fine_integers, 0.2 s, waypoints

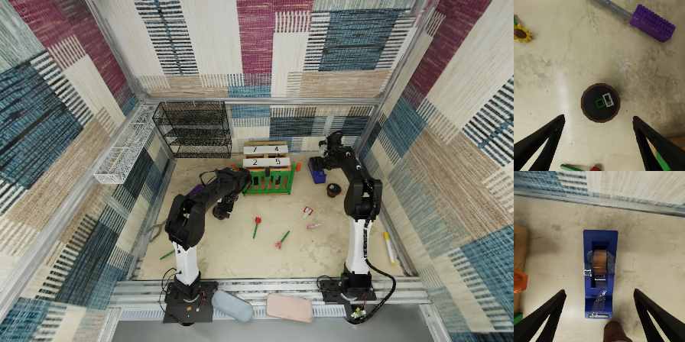R 563 -303 95, 46 5 -88, 12 -99 0, 92. L 323 207 98, 6 43 -90, 99 -13 0, 92. Camera -124 30 897, 64 1 -77, -1 -100 -2
56276,-30318,9474,-30189,-1821,-7488,9172,32302,20716,9792,-21114,-18517,-4808,9180

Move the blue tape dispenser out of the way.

57768,-29976,6820,-30183,-1823,-7549,9260,32312,20709,9811,-21114,-18517,-4808,9260
